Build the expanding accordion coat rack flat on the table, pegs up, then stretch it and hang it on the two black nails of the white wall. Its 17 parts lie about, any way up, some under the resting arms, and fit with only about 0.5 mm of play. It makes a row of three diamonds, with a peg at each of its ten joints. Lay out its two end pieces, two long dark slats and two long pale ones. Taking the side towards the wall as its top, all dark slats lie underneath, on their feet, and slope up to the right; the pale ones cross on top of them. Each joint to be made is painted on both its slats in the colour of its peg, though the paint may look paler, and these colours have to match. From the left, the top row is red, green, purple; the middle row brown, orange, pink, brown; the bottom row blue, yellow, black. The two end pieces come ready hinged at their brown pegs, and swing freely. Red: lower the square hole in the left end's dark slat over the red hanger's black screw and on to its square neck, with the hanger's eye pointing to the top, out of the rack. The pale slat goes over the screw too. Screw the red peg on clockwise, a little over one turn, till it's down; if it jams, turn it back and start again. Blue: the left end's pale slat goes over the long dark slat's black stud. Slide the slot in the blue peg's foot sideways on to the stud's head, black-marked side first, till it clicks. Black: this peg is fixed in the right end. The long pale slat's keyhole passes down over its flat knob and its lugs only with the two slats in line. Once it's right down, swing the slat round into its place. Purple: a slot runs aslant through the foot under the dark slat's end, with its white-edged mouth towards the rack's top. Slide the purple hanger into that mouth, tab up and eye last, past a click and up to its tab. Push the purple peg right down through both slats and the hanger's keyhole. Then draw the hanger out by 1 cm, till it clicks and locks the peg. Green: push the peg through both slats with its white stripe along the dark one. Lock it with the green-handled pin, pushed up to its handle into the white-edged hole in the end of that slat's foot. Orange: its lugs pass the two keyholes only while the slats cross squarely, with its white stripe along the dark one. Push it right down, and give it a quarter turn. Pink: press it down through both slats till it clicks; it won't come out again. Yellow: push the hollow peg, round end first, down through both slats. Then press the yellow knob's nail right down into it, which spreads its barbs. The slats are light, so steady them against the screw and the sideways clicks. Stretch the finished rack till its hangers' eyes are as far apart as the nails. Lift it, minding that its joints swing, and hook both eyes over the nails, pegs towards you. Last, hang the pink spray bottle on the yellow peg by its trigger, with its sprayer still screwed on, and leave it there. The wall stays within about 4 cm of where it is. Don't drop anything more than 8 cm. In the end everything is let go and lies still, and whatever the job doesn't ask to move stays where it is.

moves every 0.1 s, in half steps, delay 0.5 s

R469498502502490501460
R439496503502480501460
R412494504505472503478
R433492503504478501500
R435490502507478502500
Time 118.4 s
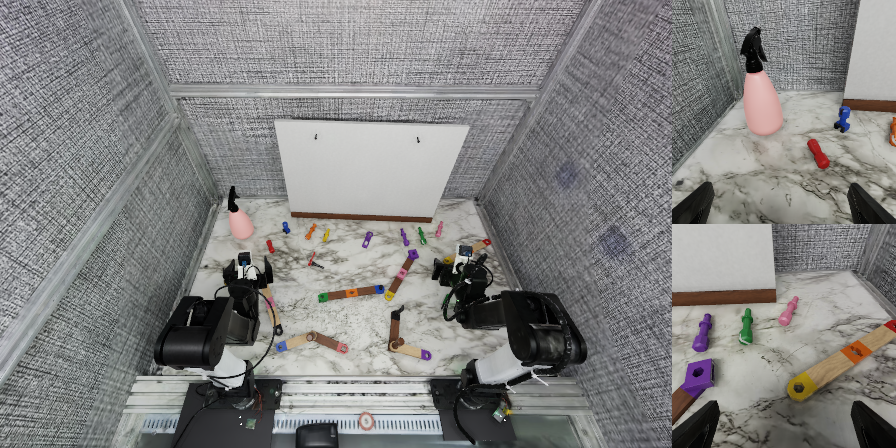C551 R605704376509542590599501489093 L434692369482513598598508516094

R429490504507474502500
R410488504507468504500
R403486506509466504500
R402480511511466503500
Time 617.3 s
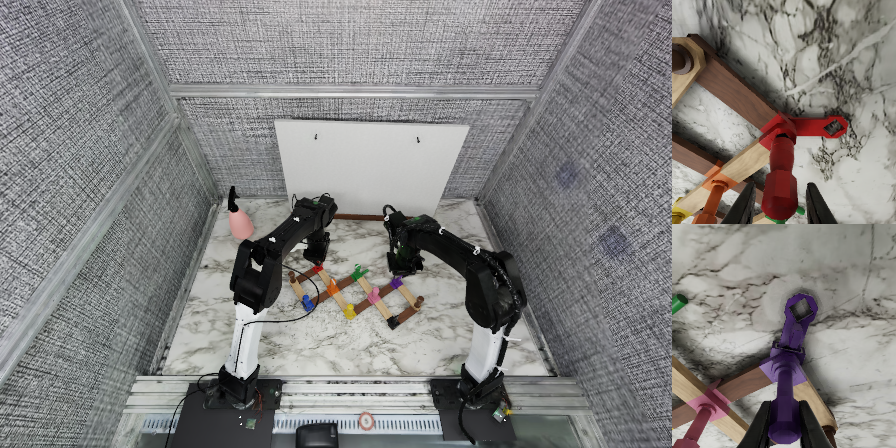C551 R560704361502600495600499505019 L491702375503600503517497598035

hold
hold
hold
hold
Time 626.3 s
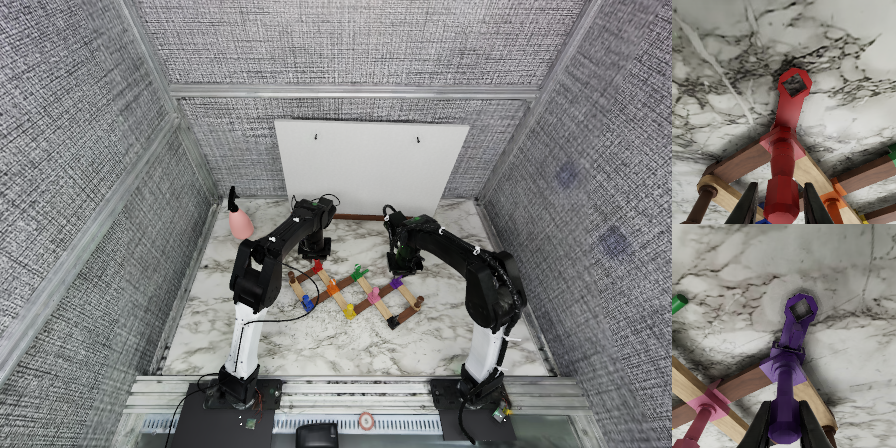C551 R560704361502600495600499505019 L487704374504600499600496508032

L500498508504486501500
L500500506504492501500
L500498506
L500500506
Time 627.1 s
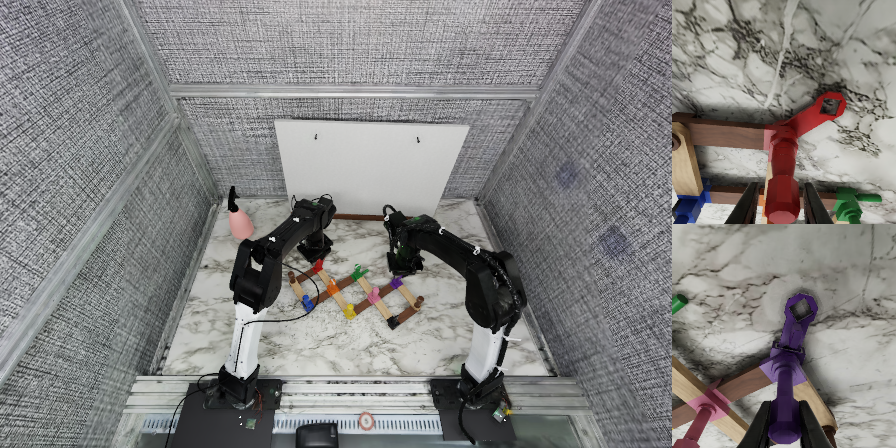C551 R560704361502600495600499505019 L488704374504600501575496566032

hold
hold
hold
L500498498498502500494
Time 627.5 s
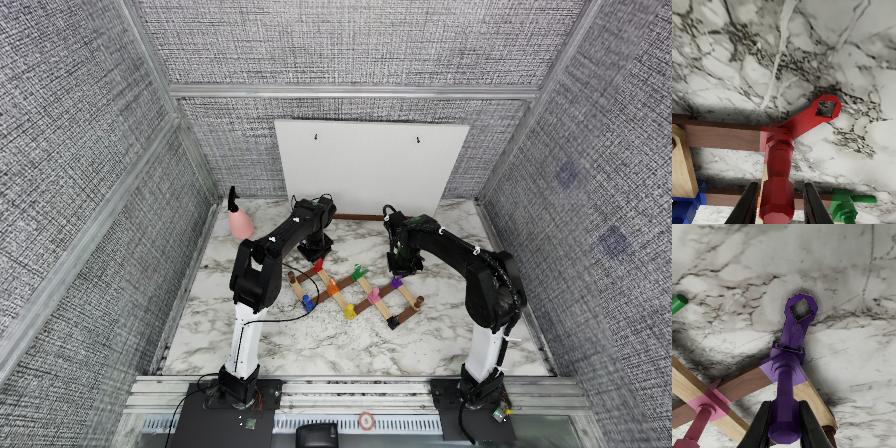C551 R560704361502600495600499505019 L489704375504600503575495566032

L500498498500500500494
L500498498500500500488
L500498498500500500488
L500498498500500500488
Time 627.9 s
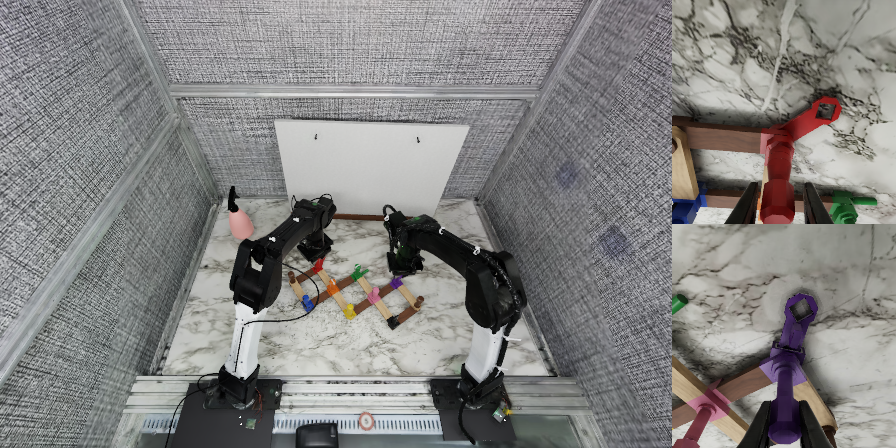C551 R560704361502600495600499505019 L488704375503600503575496566032

L500498500500500500489
L500498500500500500494
L500498500500500500494
L500502500500500500494
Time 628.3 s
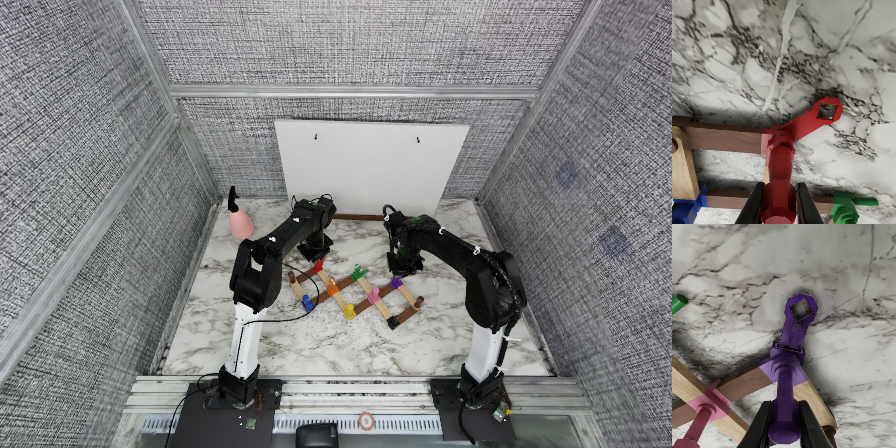C551 R560704361502600495600499505019 L488704375503600503575496566020

L500504498500500500504
L500504500500536500500
L500504500500572500500
L500504500502602500500
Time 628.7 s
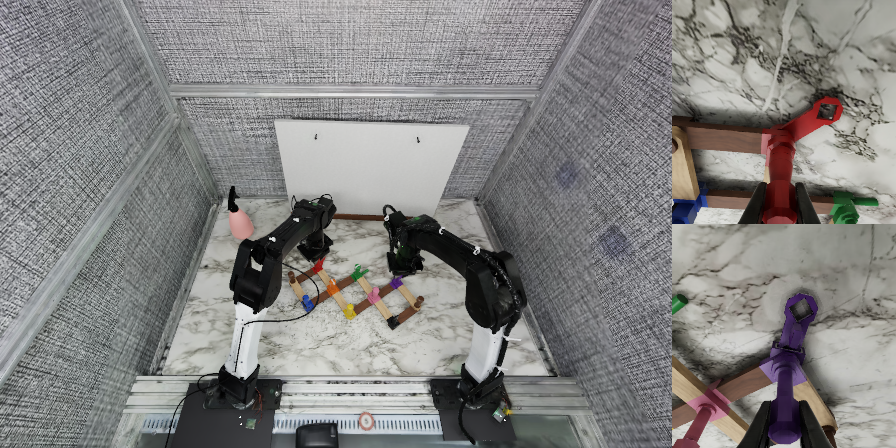C551 R560704361502600495600499505019 L488704375503600503575496566020

L502504500502618500500
L502504500502624501500
L502504500502628501500
L500502500502630501500
L500502500502630501500
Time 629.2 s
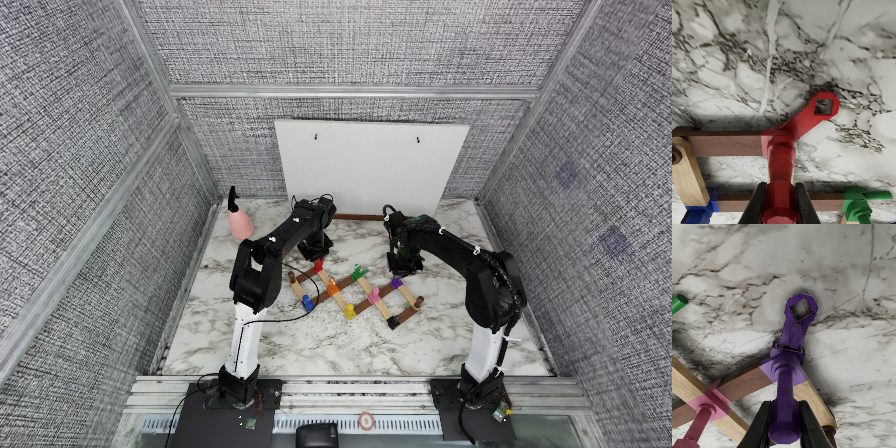C551 R560704361502600495600499505019 L488704375503600502586496551020

L500502500502596500500
L502502500500560500500
L502502500500530500500
L502502500500516500500
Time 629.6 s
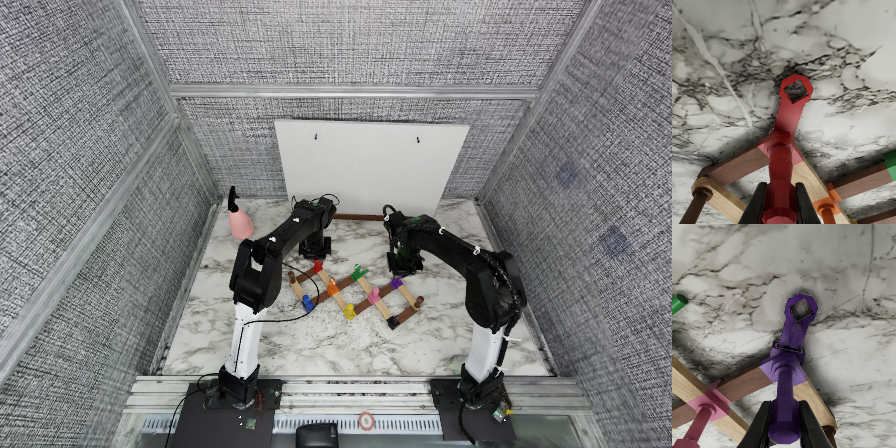C551 R560704361502600495600499505019 L487704375504600500599496488020

L500502500500508498500
hold
hold
hold
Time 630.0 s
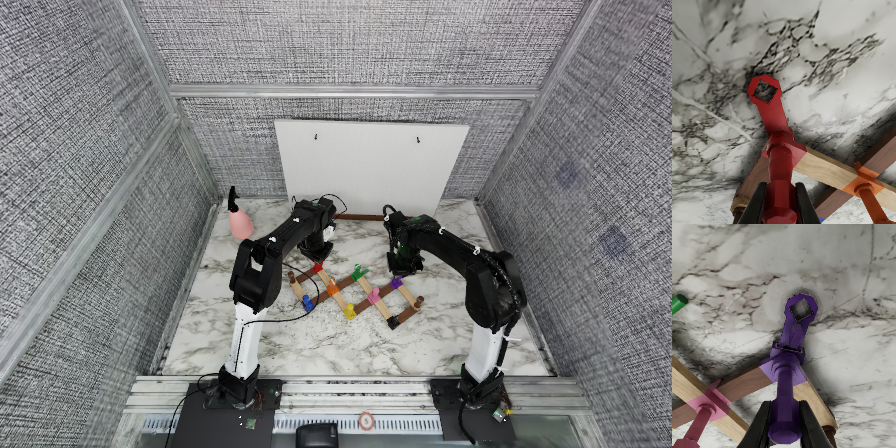C551 R560704361502600495600499505019 L487704376504600499588496452020

hold
hold
hold
L500502500500544500500
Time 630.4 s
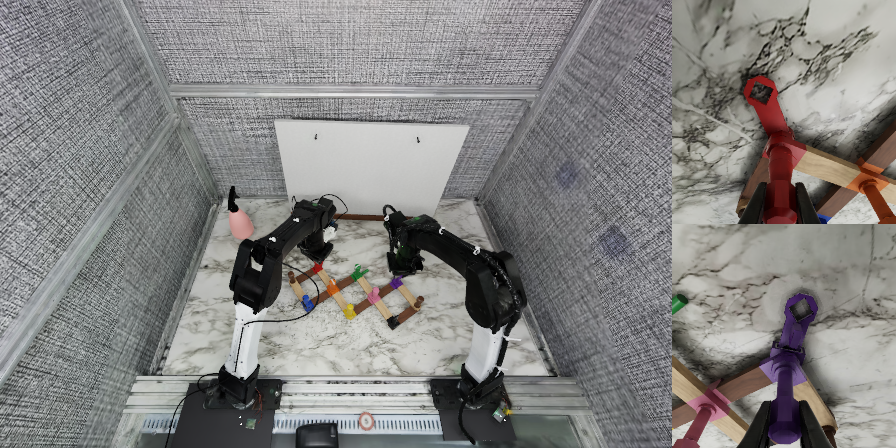C551 R560704361502600495600499505019 L487704376504600499586496449020

L500502500502590501500
L500502500502582501500
L500502500500558502500
L500502500500534500500
L500502500500522500500
L500502500500516500500
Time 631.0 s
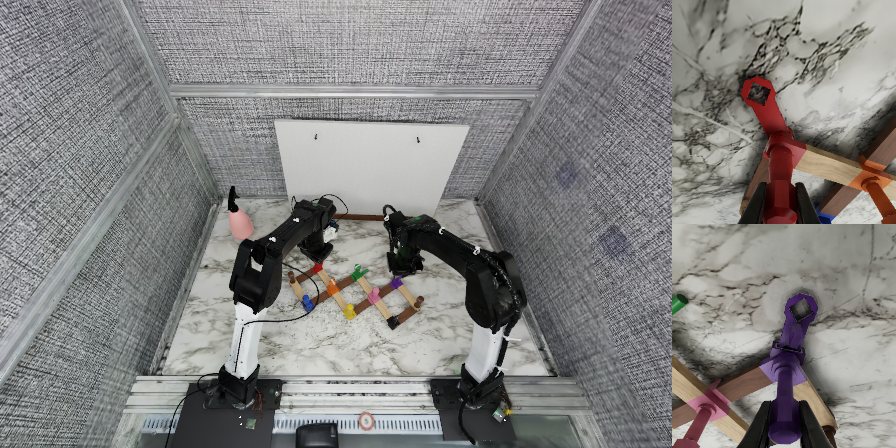C551 R560704361501600495600499505019 L487704376504600498578496437020

L500502500500512500500
L498502500500510500500
L498502500500506500500
L500502500
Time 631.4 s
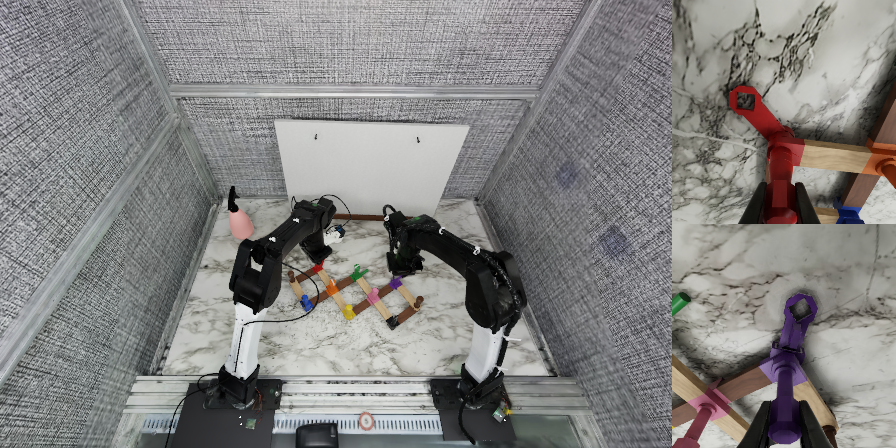C551 R559704361501600495600500505019 L487704376504600498564496423019

hold
hold
hold
hold
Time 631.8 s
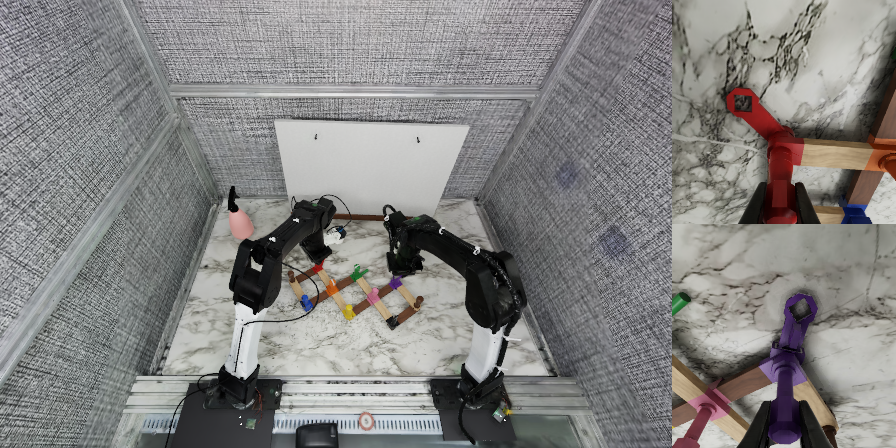C551 R559704361501600495600500505019 L487704376504600498559496419019

hold
hold
L500502498500544502500
L500502500500590502500
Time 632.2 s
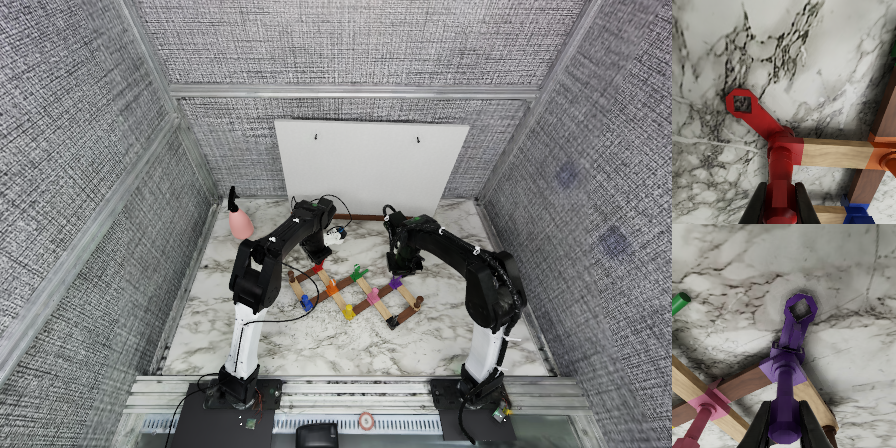C551 R559704361501600495600499505019 L487704376504600498558497419019

L500502500500584502500
L500502498500560502500
L499502494499536502500
L498502492497524505500
R503500503 L498502492497516505500
L498502492497514503500
L498502492497510503500
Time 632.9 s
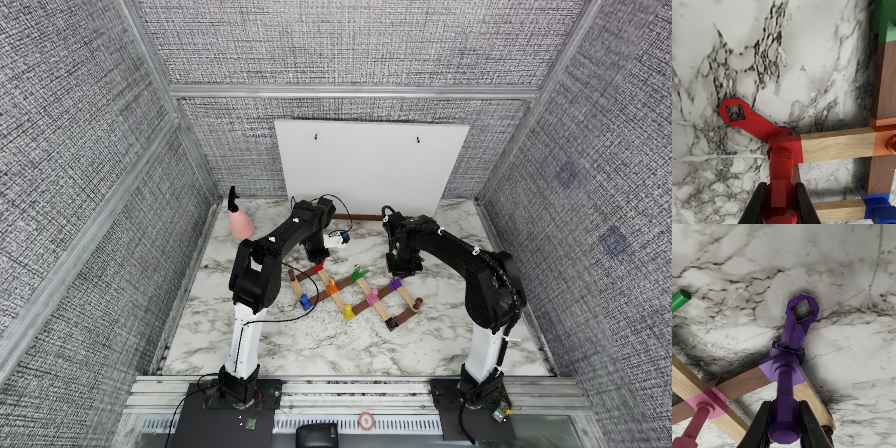C551 R559704360502600494600499505019 L487704377504600499535497407020

L498502492497506503500
L498502492
L497502495
L495502495
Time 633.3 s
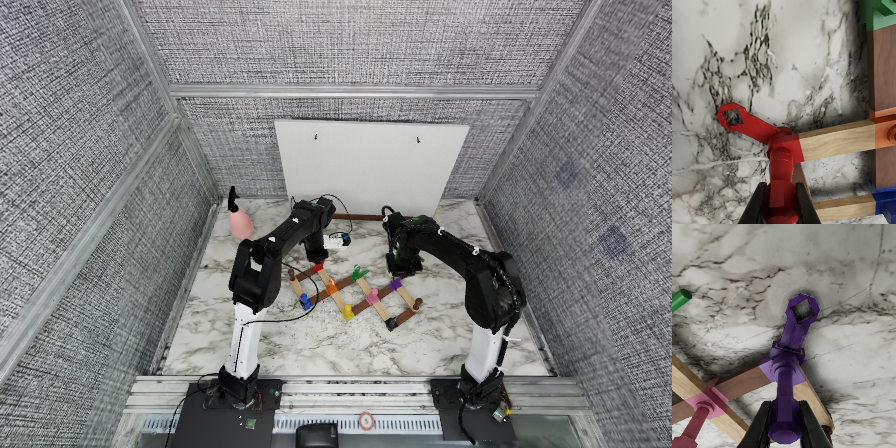C551 R559704360502600494600499506019 L487704377504600498526497403020

L495502495
L497502495
L497502495497468503500
L497502495496438501500
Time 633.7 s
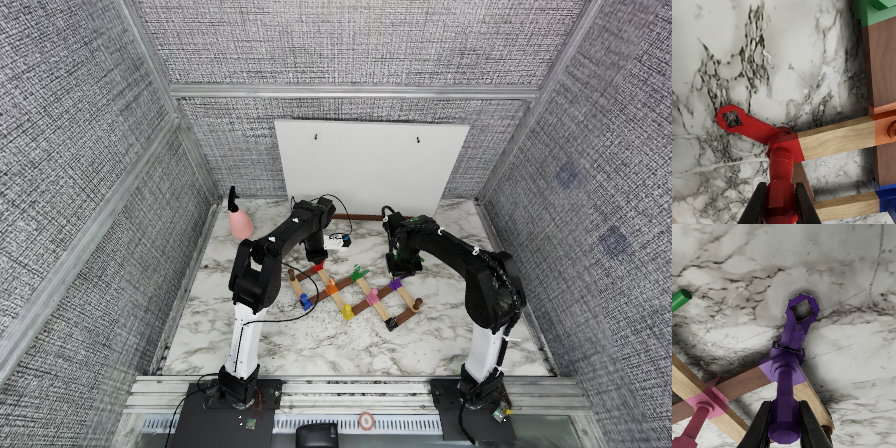C551 R559704360502600494600499506019 L487704377504600498523498403020

L497502497496410501500
R497500495 L498502500498392499500
R490502484493498504490 L501500506500408498500
R490502476491498504490 L506500509501432496500
